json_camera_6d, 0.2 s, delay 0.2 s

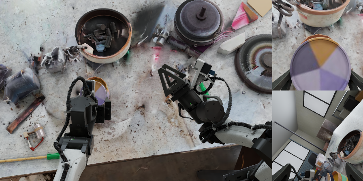R 84 -62 847, -65 -76 -2, 20 -20 96, 94. L -148 30 964, 4 -51 86, 100 7 -1, 92. Camera 1041, 0 -27 -96
{"right": {"position": [0.084, -0.062, 0.847], "rotation": [0.736, -0.616, -0.282, 0.205, -0.195, 0.959], "gripper": 0.094}, "left": {"position": [-0.148, 0.030, 0.964], "rotation": [0.052, -0.856, -0.514, 0.998, 0.067, -0.012], "gripper": 0.092}}

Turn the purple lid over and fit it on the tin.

{"right": {"position": [0.084, -0.062, 0.847], "rotation": [0.736, -0.616, -0.282, 0.205, -0.195, 0.959], "gripper": 0.094}, "left": {"position": [-0.148, 0.019, 0.969], "rotation": [0.052, -0.909, -0.414, 0.998, 0.066, -0.019], "gripper": 0.060}}
